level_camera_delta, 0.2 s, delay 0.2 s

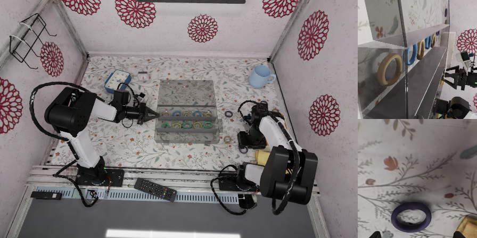R 303 793 317, 2 100 -2, 100 -2 -3, 59. L -108 777 473, 94 33 8, 33 -95 2, 0. Camera 831, 0 86 50, 100 0 0

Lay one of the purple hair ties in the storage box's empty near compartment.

R497500500502499503501 L497508499498498504500
